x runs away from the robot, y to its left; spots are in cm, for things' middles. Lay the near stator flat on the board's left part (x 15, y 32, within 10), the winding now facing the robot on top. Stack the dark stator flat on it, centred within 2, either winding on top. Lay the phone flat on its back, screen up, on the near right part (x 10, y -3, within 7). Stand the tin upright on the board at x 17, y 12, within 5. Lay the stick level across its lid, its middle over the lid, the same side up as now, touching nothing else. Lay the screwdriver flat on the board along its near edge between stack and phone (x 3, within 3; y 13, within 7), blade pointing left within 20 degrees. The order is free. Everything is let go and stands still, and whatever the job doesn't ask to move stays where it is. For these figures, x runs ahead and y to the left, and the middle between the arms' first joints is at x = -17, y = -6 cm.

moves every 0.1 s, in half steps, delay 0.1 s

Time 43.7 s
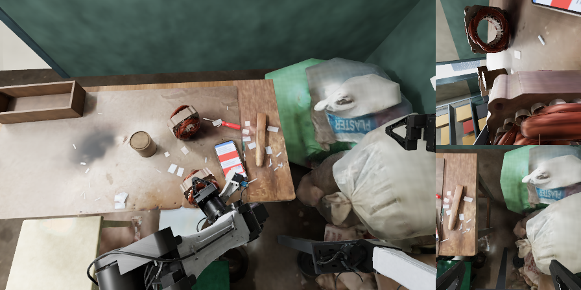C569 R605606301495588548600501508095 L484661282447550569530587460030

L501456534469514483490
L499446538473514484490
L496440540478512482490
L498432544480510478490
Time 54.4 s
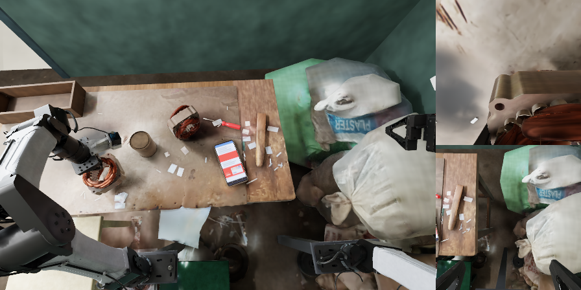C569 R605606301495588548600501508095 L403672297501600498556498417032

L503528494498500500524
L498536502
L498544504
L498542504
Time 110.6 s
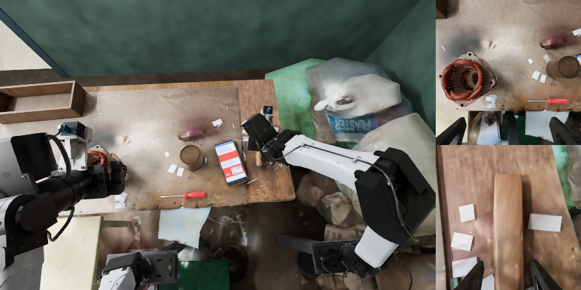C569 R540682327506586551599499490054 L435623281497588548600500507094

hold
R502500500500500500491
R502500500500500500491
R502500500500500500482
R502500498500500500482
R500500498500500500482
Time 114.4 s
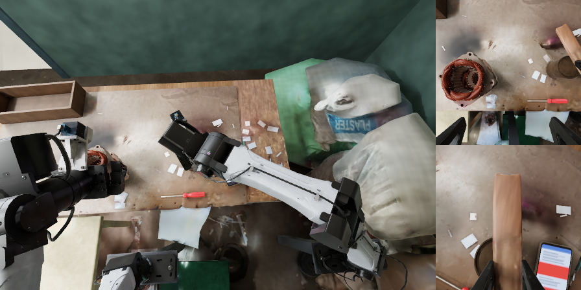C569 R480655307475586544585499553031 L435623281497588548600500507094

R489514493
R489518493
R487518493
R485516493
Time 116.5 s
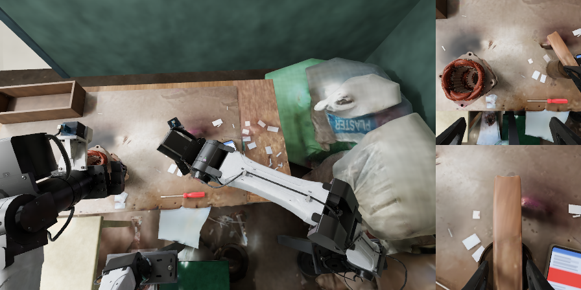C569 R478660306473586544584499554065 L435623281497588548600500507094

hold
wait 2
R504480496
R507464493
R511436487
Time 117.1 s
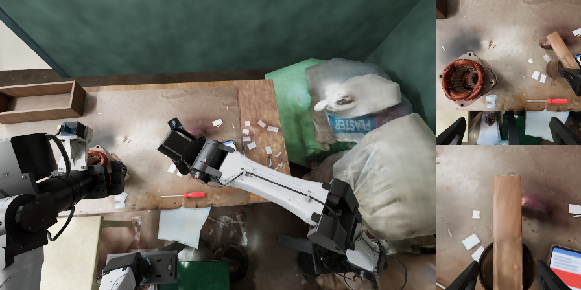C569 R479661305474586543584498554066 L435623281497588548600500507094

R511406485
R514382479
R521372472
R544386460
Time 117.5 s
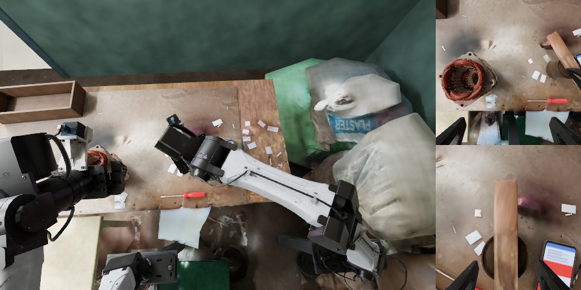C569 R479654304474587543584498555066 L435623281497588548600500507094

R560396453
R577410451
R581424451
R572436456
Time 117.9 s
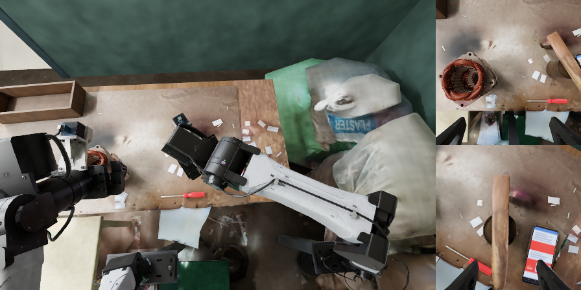C569 R490641297475587542583498556066 L435623281497588548600500507094

R560444463
R547450470503502506500
R530458481503502506500
R524460484503502506500
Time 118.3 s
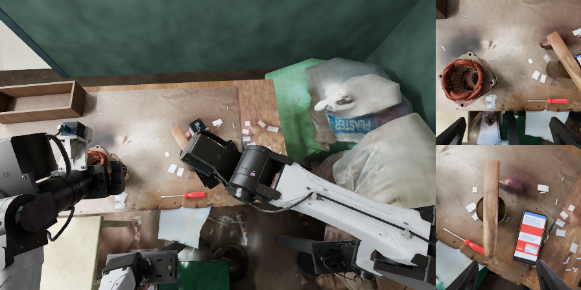C569 R498637292475587541583498556066 L435623281497588548600500507094

R522462484503502506500
R526464482504502504500
R524462482503502506500
R522462484503502506500
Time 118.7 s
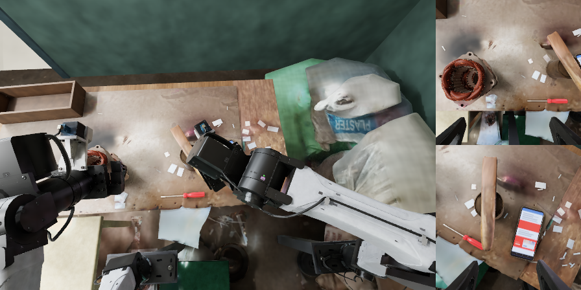C569 R500636291475587541583498556066 L435623281497588548600500507094

R524464484503504506500
R521466486504504504500
R523466486504504504500
R519468488504502504500
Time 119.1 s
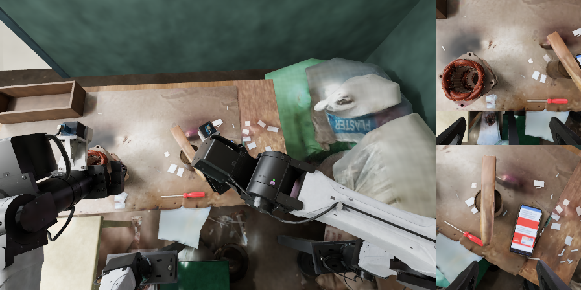C569 R502634289474587541583498556066 L435623281497588548600500507094

R517472491
R513474493
R511474495
R511476495
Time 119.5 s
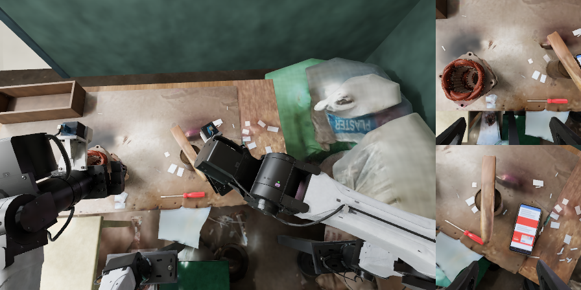C569 R503634288474587542583499556066 L435623281497588548600500507094

R511474495
R511476495
R506484497
R504494498
hold
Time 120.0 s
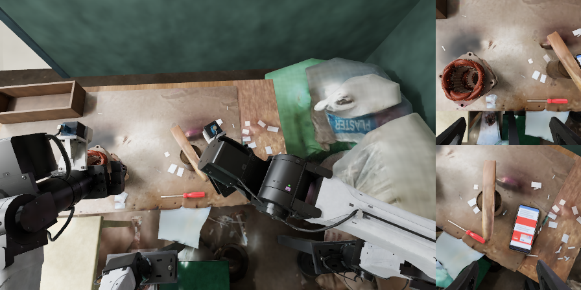C569 R505630288472586543583499555066 L435623281497588548600500507094

hold
hold
hold
hold
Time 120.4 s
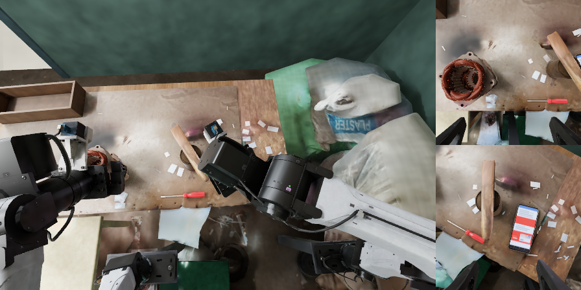C569 R505630288473586543584499555066 L435623281497588548600500507094

hold
hold
hold
hold
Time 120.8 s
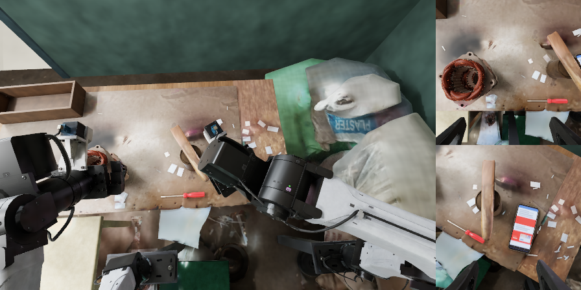C569 R505630288473586543584499555066 L435623281497588548600500507094

hold
hold
hold
hold
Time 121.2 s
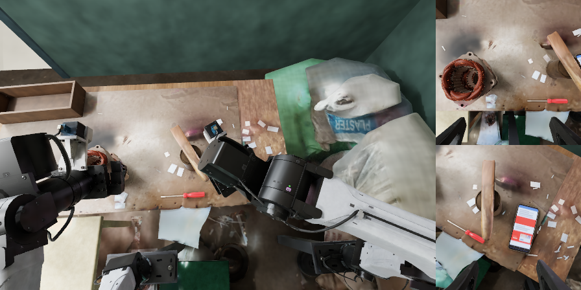C569 R505630288473586543584499555066 L435623281497588548600500507094

done
